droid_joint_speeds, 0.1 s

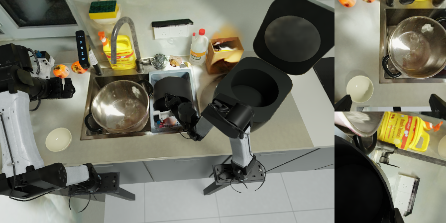R joints 45 115 33 74 19 -101, 362 -27 108, 89 43 -14, 2 26 96, 6. L joints 13 77 98 -84 6 11, 274 354 325, 48 0 -88, 0 -100 0, 95. Camera -133 -12 893, 46 -1 -89, -7 -100 -2

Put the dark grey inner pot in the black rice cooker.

[-0.24, -0.84, 0.11, -1.16, -0.18, 0.74, 1.00, 0.00, 0.00, 0.00, 0.00, 0.00, 0.00, 0.00]
